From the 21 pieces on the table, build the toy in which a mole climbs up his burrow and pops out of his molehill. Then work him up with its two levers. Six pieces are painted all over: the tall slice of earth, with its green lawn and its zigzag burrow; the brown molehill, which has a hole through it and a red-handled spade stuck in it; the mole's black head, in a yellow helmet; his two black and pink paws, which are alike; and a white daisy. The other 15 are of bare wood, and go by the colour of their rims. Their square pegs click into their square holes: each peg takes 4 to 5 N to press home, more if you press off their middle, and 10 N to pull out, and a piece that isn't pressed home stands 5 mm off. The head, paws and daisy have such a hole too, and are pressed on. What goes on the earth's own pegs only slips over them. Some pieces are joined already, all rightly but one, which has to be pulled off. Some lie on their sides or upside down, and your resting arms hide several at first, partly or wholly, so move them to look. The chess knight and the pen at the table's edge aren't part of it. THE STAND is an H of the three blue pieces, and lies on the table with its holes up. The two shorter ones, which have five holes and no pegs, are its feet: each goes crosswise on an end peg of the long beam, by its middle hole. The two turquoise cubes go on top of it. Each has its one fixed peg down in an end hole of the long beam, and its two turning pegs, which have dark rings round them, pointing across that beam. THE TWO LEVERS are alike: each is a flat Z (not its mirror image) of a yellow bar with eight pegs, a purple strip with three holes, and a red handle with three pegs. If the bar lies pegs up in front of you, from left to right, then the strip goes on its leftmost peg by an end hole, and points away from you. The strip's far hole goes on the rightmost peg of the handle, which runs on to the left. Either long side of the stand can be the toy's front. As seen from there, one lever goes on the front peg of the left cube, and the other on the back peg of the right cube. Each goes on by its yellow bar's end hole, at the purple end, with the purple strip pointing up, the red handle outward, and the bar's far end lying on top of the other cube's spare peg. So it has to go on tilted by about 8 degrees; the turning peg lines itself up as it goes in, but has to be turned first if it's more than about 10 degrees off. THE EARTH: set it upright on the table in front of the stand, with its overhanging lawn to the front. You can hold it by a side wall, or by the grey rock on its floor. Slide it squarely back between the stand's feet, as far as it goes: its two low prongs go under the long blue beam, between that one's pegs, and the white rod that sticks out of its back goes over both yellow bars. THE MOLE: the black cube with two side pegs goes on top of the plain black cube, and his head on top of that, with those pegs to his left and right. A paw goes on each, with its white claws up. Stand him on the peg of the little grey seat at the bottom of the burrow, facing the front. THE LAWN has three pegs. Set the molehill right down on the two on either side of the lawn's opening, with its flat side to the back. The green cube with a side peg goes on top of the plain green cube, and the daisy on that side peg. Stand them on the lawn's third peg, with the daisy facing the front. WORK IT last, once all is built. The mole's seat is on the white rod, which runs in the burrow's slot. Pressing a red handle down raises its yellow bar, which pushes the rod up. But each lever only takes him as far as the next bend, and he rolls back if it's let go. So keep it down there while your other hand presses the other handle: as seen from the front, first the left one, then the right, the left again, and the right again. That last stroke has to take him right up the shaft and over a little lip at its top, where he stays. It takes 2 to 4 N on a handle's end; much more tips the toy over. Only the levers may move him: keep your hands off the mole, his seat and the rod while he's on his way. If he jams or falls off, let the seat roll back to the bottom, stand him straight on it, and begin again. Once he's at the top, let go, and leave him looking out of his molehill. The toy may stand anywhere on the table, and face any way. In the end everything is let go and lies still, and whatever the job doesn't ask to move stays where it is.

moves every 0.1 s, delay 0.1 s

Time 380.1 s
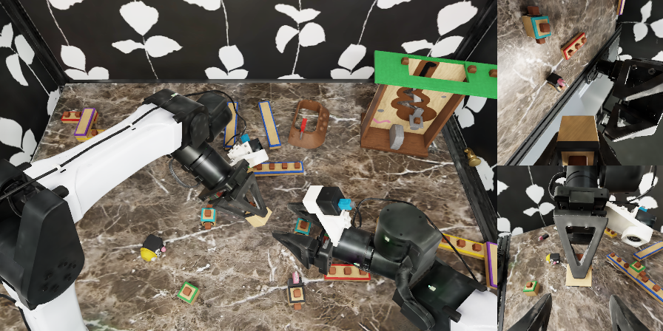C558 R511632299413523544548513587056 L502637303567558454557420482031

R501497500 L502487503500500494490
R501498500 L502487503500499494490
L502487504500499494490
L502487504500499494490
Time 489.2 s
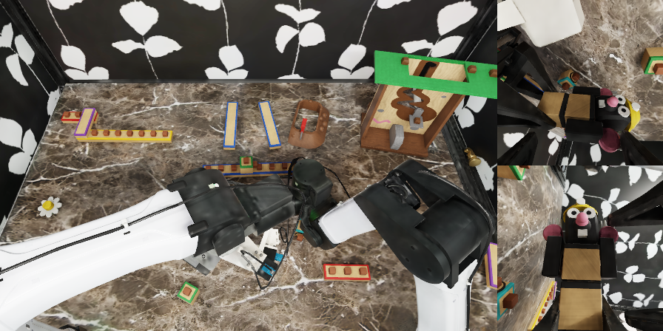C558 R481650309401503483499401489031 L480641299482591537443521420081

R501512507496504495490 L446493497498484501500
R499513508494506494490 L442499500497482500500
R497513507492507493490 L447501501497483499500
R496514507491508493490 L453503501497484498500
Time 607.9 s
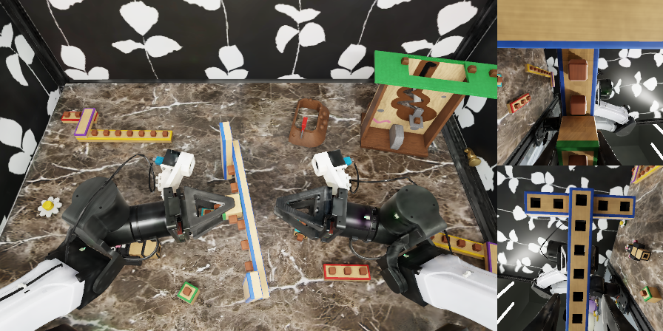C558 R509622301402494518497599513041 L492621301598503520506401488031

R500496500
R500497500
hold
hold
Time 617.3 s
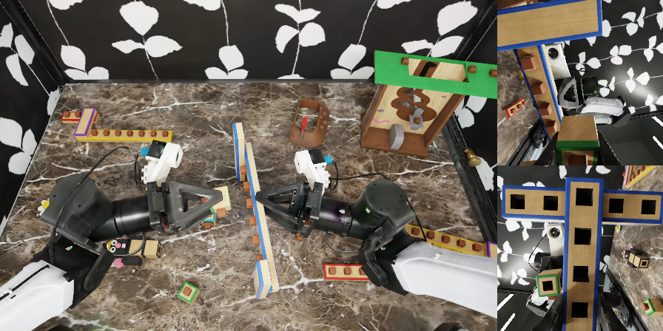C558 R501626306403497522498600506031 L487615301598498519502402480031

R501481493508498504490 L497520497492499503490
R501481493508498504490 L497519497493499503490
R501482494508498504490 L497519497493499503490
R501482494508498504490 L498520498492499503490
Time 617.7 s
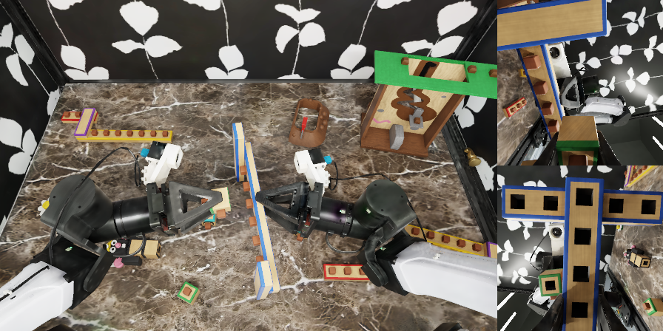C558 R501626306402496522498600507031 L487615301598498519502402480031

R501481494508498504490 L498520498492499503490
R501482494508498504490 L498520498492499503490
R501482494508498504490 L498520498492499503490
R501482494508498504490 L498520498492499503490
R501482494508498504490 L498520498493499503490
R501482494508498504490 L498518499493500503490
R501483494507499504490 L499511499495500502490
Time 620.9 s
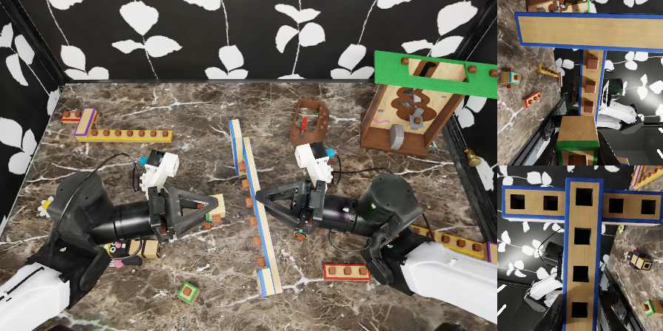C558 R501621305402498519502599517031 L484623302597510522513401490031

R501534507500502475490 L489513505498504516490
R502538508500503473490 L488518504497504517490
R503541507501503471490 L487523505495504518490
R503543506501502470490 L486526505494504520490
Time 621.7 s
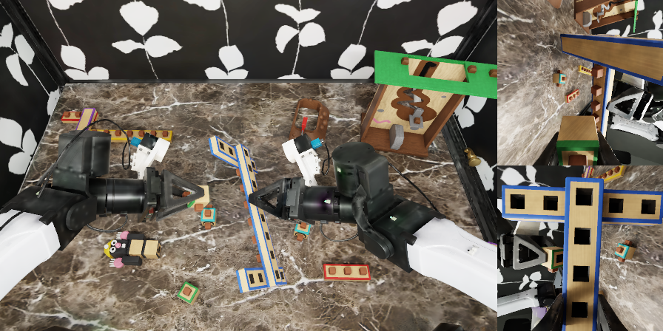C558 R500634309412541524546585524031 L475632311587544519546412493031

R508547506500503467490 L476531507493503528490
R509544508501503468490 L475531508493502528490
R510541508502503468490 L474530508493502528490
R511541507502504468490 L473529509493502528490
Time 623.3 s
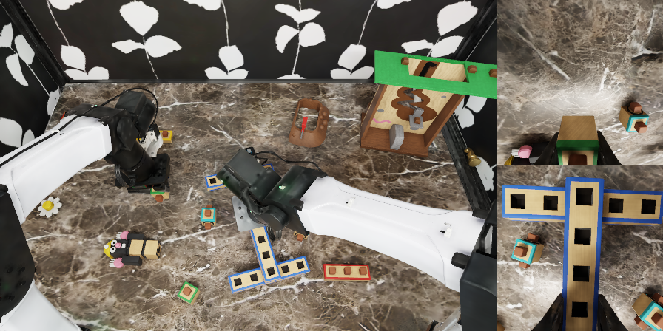C558 R499659316482591537596508526031 L448662330512599505599488501031

R514529498498503491490 L493515499496501510490
R513527497498502492490 L496513498496501507490
R512524496498502493490 L498512498497500505490
R512523496498502493490 L499514497497500504490
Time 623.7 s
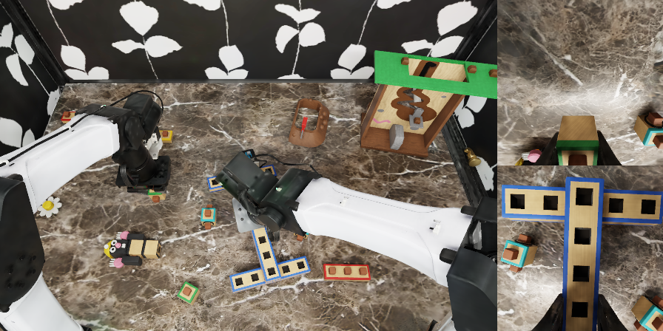C558 R500662317484591538596506526031 L446665330504600503600496501031

R512523496498502493490 L500515496497500503490
R513523496498502493490 L500516495497501503490
R513522495497502493490 L501517494496501503490
R513522495497502493490 L501514493496501503490
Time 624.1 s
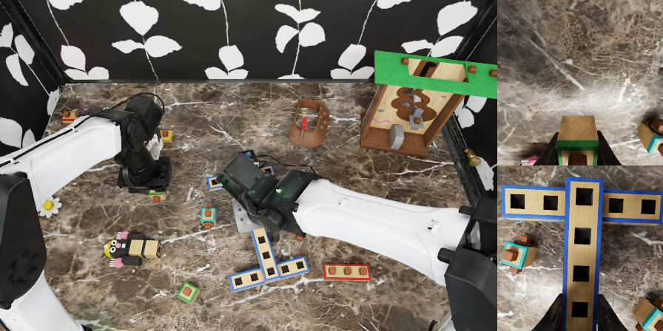C558 R500662317484591538596506526031 L446667331504600504600496501031

R513521496497502493490 L501512493496501503490
R513521496497502493490 L501509493496500503490
R513521495497502493490 L500508493496500503490
R513521495497502493490 L500508492496500503490
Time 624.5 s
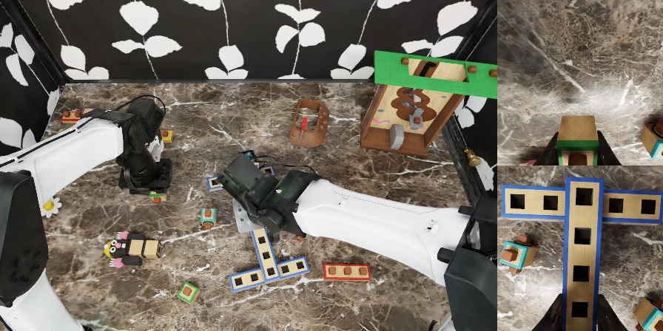C558 R500663317484591538596506526031 L446669331503600504600497501031

R513521495497502493490 L500508492496500502490
R513521495497502493490 L500508492496501502490
R513521495497502492490 L500508492495501502490
R512518496497502493490 L501508492495500502490
R509511497498502495490 L501507493496500502490
R507505498499502497490 L501507493496500502490
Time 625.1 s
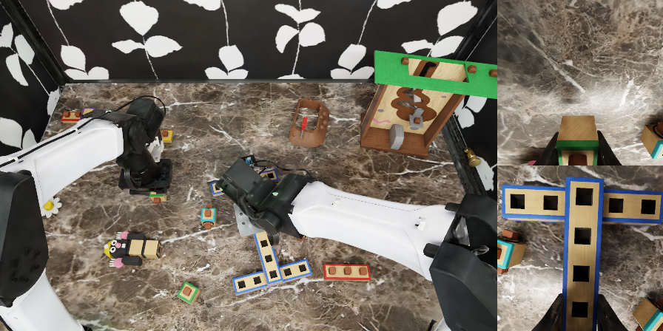C558 R501667316487592537597503525031 L446669331503600504600497501031

R507504498499502497490 L501507493496500502490
R507504497499502497490 L500507493496500502490
R507504497499502497490 L500507493496500502490
R507504497499501497490 L501507493496500502490
R507505497499501497490 L501507492495500502490
R507505497499501497490 L501507492495500502490
R506504497499501497490 L500507492495500502490
R506504498 L501507493496500502490
R506503498 L501507494496500502490
R506503498 L501507494496500502490
R506503498 L501507493496500502490
R506503498 L501507493496500502490
R506503498 L501507493496500502490
R505503498 L501507493496500502490
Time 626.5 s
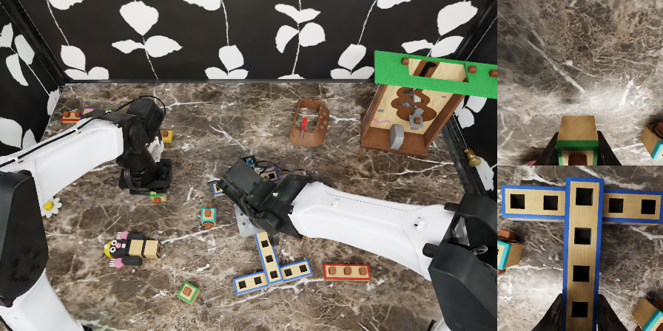C558 R502667316488592537597502525031 L446669331503600504600497501031

R505503498 L501507493496500502490
R503503498 L500507494496500502490
R502503498 L500505495497500502490
R502503498 L499502496
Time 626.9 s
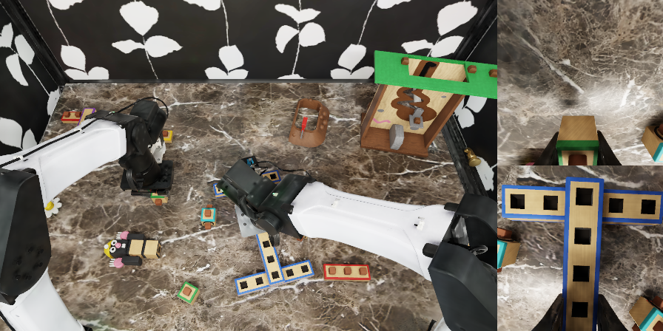C558 R502667316490592537597501525031 L446670331502600503600498500031

R502503498 L499501497
R502503498 L499501497
R502503498 L499500497
R502502499 L499500497
R501502499 L499501497
L499500497
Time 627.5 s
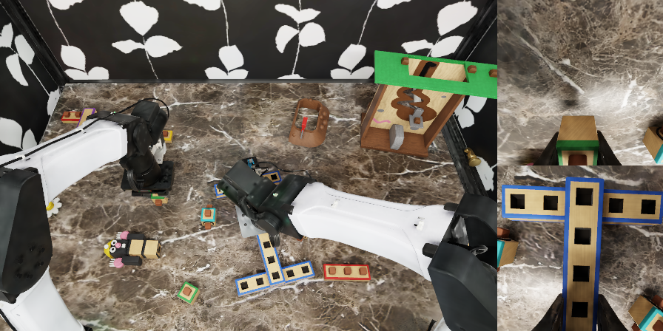C558 R503668316490593536597501524031 L446670331502600502600498500031

L499500497
L499500497
L499500497
L499500497
L499500497
L499500497
L499500498
hold
R500505500 L500506499
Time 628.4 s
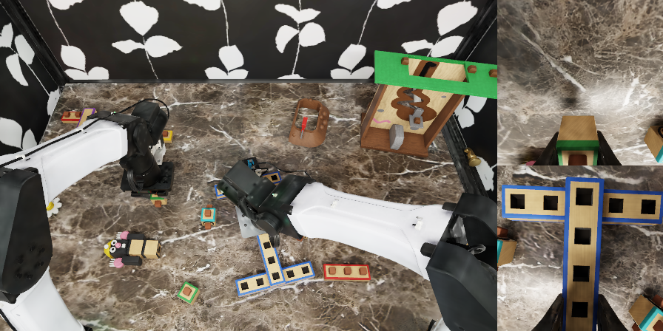C558 R503668316491593536597500524031 L446670330501600501600499500031

R500509500 L500510500
R499511500 L500512500
R497510502 L501512501
R495507504502500503490 L501511503
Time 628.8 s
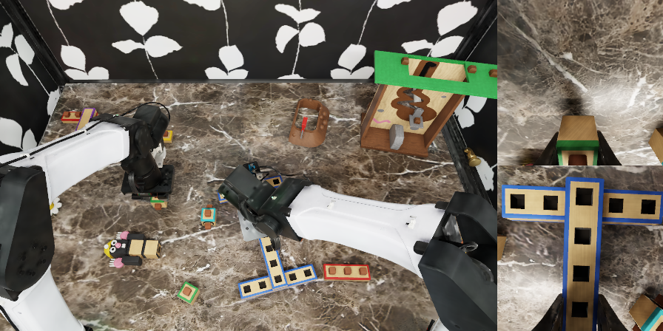C558 R504671315493594535597499524031 L446673329501600499600499500031

R494505505502500503490 L501510504
R494504505502500503490 L501509505
R494503505502500503490 L501508504
R496505503 L501507504
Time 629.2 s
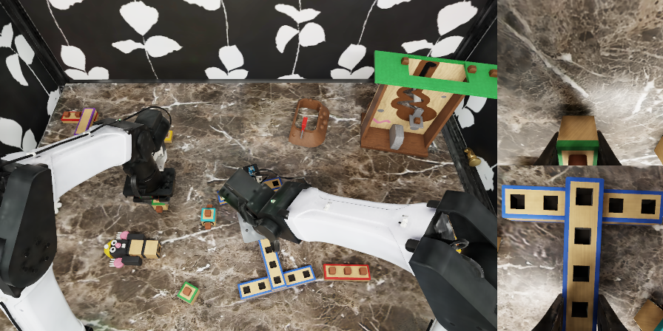C558 R504673315492593535597499524031 L446676329501600499600499500031

R497504502 L501505504
R497503502 L501504504
R498502501 L501503503
R498502501 L501502503
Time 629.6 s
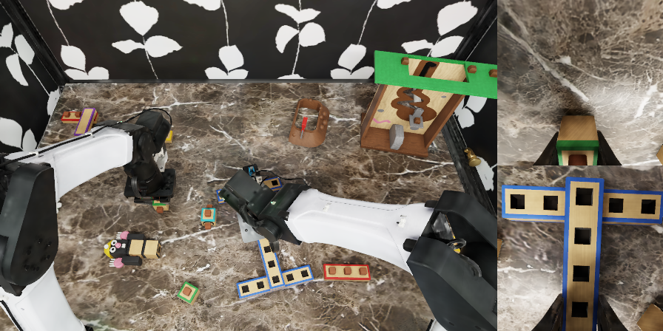C558 R503674315491593536597500524031 L446677329501600500600499500031

R498502501 L501502503
R498502501 L501502503
R498502501 L501502503
R498502501 L501502503
R498502501 L501502502
R499502501 L500502501
R498502501 L500502501
R498502500 L500502501
R498501501 L500502501
R498502501 L500502501
R498502501 L500502501
R498502501 L500502501
R498502501 L500502501
R498502501 L500502501
R499501500500500501527 L500501501501500500527
R500500500500500501527 L500500501501500500527
R500500499500500500524 L500500501501500500523
R501498498 L500497501
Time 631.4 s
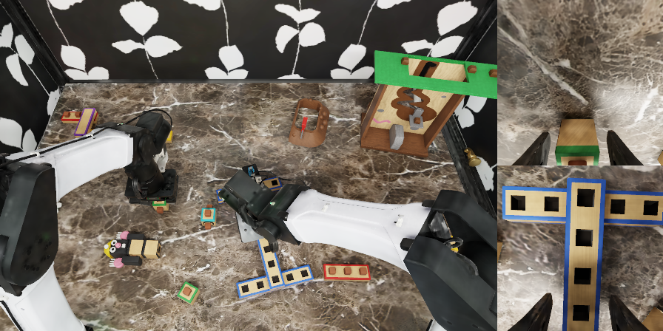C558 R503674316491592537597500524056 L446677329501600501600499500056

R502489497 L500489501
R502480495 L500480500
R508465493 L501465495500501500500
R512449493 L503451492501502500500
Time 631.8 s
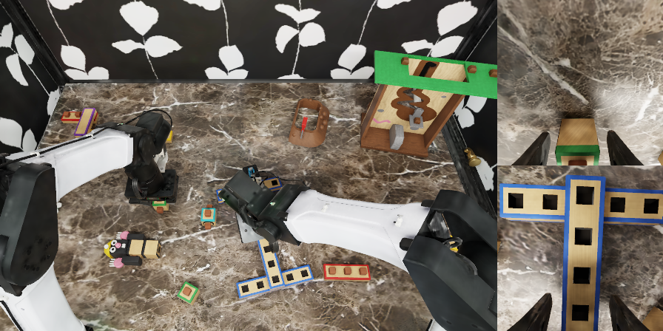C558 R504675315492593536597500524056 L446677329501600500600499500056

R521444501501501502500 L509452480502506500500
R529448510501502503500 L513460469502509500500
R535461512 L514472461500510500500
R531474509498501500500 L512483454498511501500
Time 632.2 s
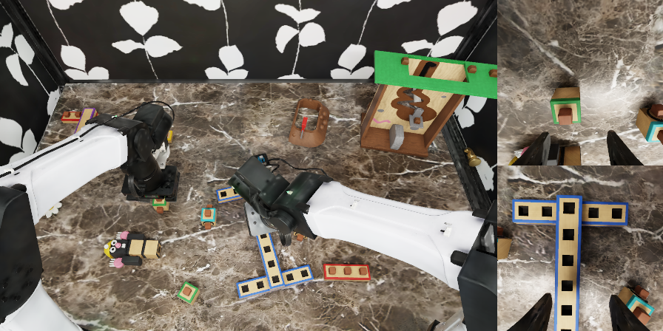C558 R509663317491592537598501522056 L450666324501600503600499494056

R521479502 L512486454498511501500
R515481499 L512486458499510501500
R509482497 L513485459500510500500
R505482497 L512485459500510500500
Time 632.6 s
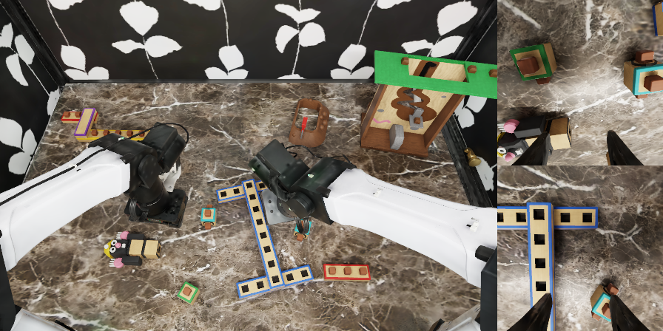C558 R516661319493593535598499520056 L455664310501600501598499481056

R504484497 L511486459499509501500
R503485496 L511486458499509501500
R503485497 L511487458499509501500
R503485497 L509488458499508501500
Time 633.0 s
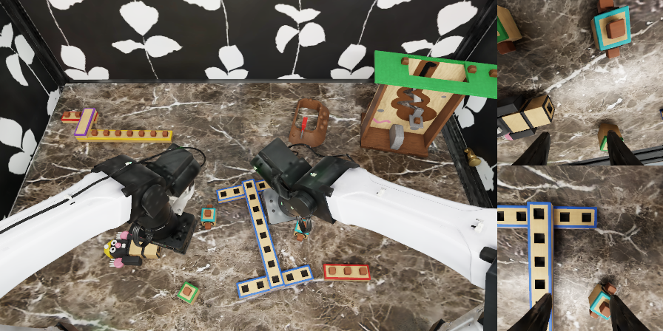C558 R516660319493593535598499521056 L460661298501600501595499469056

R503485497 L508488460499507501500
R503485497 L507489465499506501500
R503485497 L505490469499505501500
R502486498 L502491474499504501500
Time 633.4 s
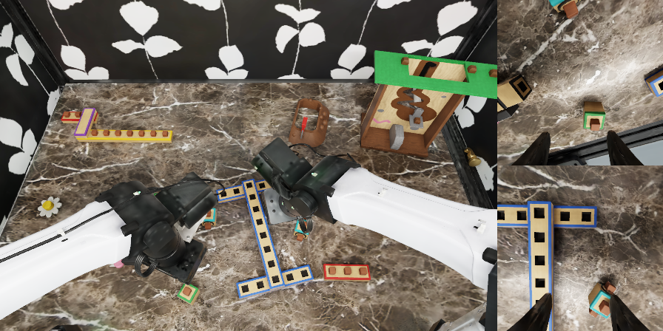C558 R517660319492593535598500522056 L465659286502600501591499458056

R501491499 L499492482
R500496500 L497496487
L497500489499500501500
R499498501 L498502489
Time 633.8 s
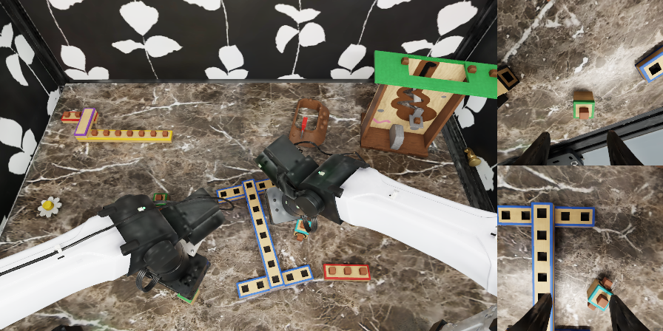C558 R517657318491593535598501522056 L467659281501600500589499455056

R499498501 L500502491500501500500
R499498502 L501500494
R499498502 L501501497
R499498501 L501502499
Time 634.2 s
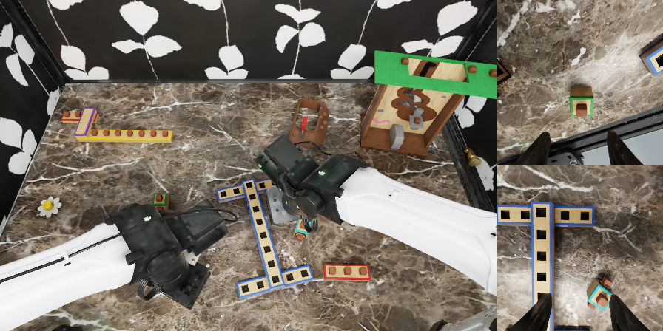C558 R517657318492593535598501522056 L466661278499600499589500454056

R498498501 L501501500
R498498501
R498498501 L501497500
R498498501 L501496500
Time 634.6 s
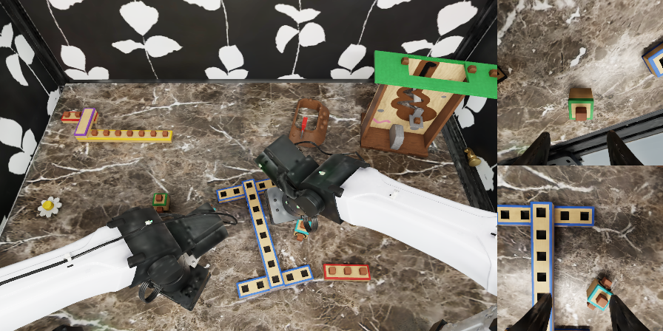C558 R518657318492593535598501522056 L466663278499600499589500454056

R498498501 L500496500
R498498501 L500496500
R498498501 L500496499
R498498501 L499496499
R499498501 L499496499
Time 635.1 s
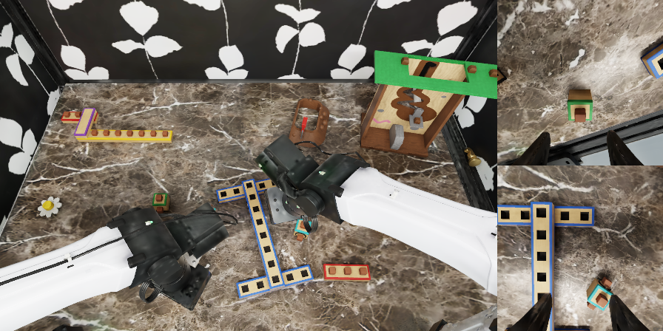C558 R517657318491593535598501522056 L467663278500600499589500454056

L499495500
L499495500
L500495500
L500495500
L499495500
L499502500
L499508499
L499516499
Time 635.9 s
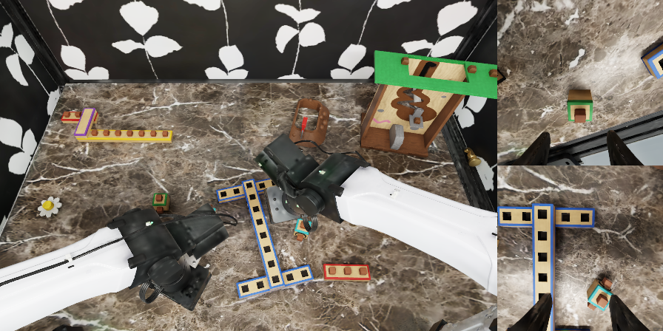C558 R517657318491593535598501522056 L466664278500600499589500454056

L501518500
L503515502
L504512503
L505510503
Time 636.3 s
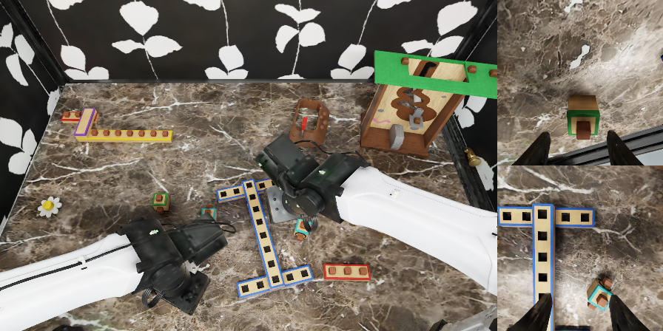C558 R517657318491593535598501522056 L465670277499600499589500454056

L504509502
L503507502
L502506502
L502506502
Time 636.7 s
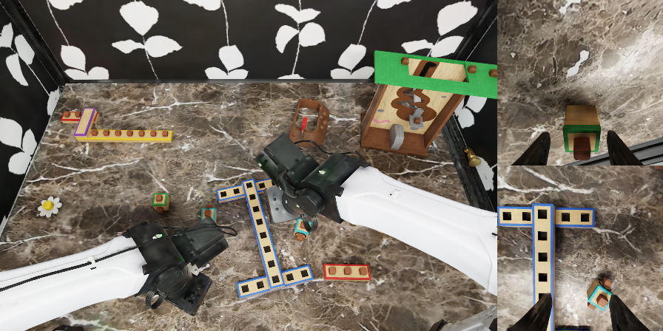C558 R517657318491593535598501522056 L466674277500600499589500454056

L501506501
L501505501
L502503501
L502501502
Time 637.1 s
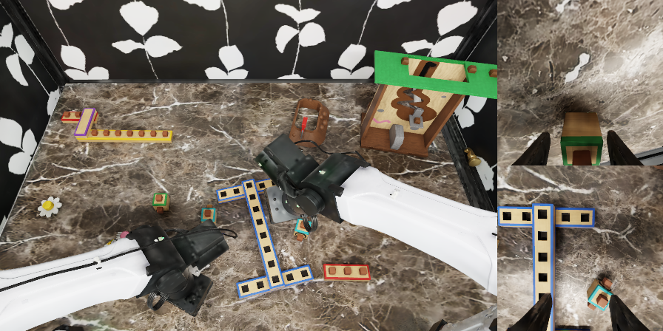C558 R517657318491593535598501522056 L466676277500600500589500454056

hold
hold
L500498500
L499498500
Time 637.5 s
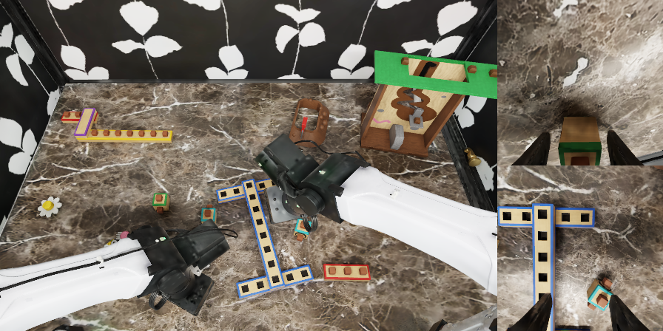C558 R517657318491593535598501522056 L467677278501600500589499454056

L499498500
L499498500
L499498500
L499498500
L499498500
L499498500
L499498500
L499498500
R500498499502499501500 L499498499500500500460
R501496498504497503500 L500498499500501500460
R502492495508493506500 L500498500500501500462
R504492492511490508500 L500498500500500500470
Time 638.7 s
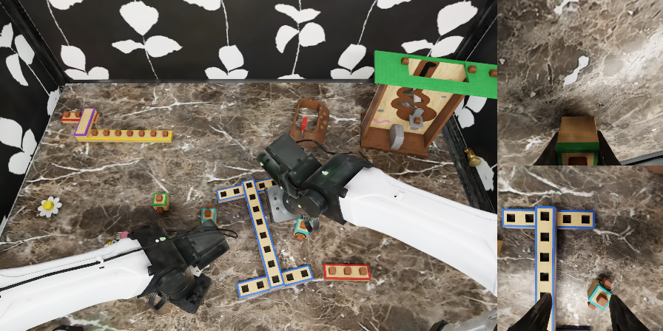C558 R517655318489592537597502523056 L466677277500600500589500454031

R503490491514487509500 L501498501500500500470
R501488493516485511500 L501498501501500500470
R499486495518484512500 L501490501
R498485496518483513500 L501481501
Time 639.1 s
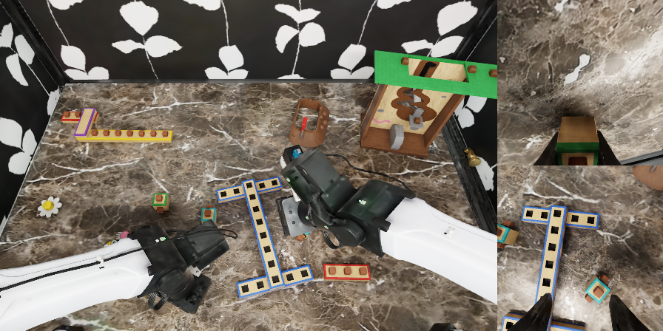C558 R520651313476585546593508535056 L466677277499600499589500454031

R497484496519483513500 L506467504499500497490
R496483496519483513500 L512457508498501494490
R495488498514487510500 L510465507498501494490
R494488499514487510500 L515472509494501491490
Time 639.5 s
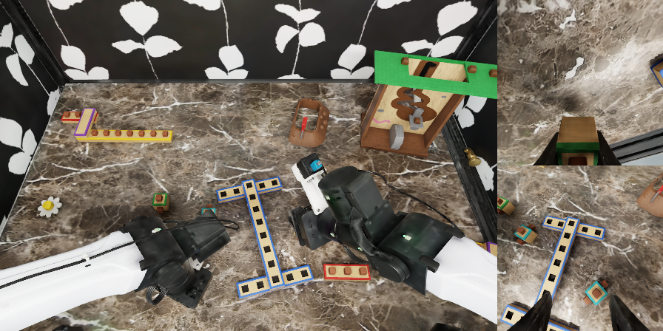C558 R522646310459572555586512549056 L468668279502600501589498454031

R494488497514486510500 L520477511489502487490
R497492496512488509500 L522480512490502487490
R496488494514487510500 L529480515489504484490
R495486494515486511500 L532480514488505482490
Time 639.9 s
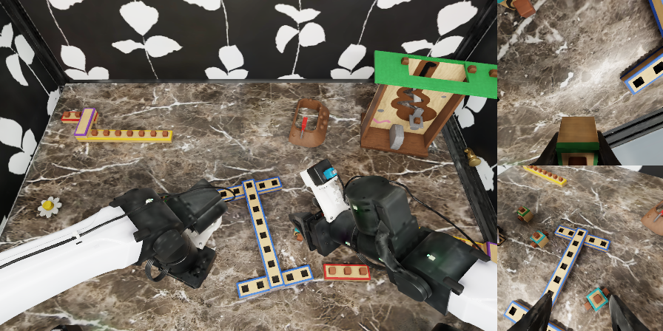C558 R523642309447562558580513559056 L473661284512599495589487456031

R496490494513487509500 L529482513489504484490
R496487494514486509500 L532479515489504481490
R495485493515485510500 L534477514488505480490
R496489493513487509500 L530480513489504482490
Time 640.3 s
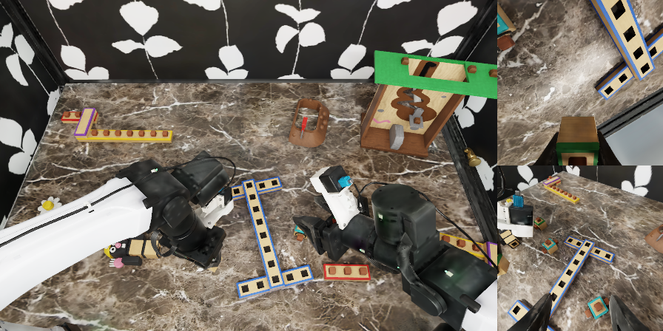C558 R524638307436549559572512568056 L480656290525596485585471456031

R496488491514486510500 L532478515489504481490
R495486490515485510500 L533476514488504479490
R496489491513487509500 L530478513489503481490
R493489492512487508500 L531477514489503480490
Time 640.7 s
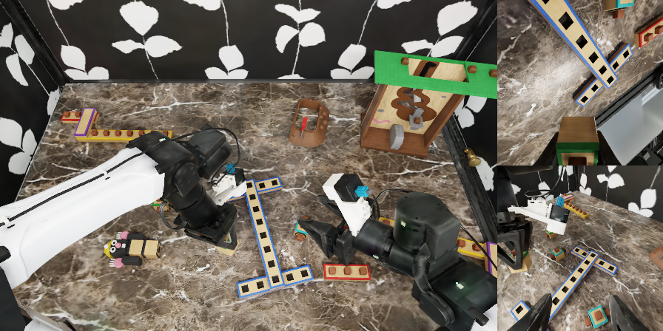C558 R525635305426537557564509576056 L489651296538589476579455459031

R491490494512488508500 L533474514488504479490
R492493495510490506500 L530477513489503481490
R489498499507493504500 L531475515489503479490
R487501503504495503500 L529476513488503480490
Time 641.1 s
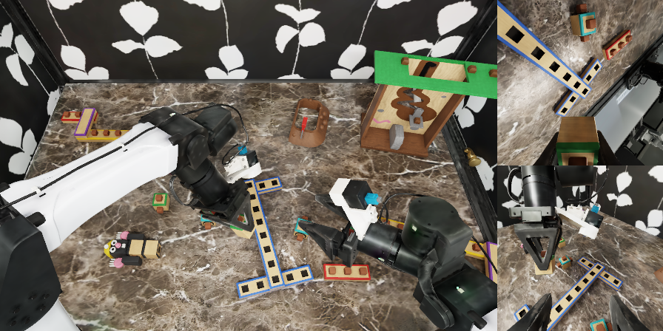C558 R523632304419526553556506583056 L497646302551580468571440462031

R488503504503497502500 L527476513489503481490
R490505504502498501500 L525478512490502482490
R493502503502498502500 L520480508491502484490
R495500503503499502500 L519481507492502485490
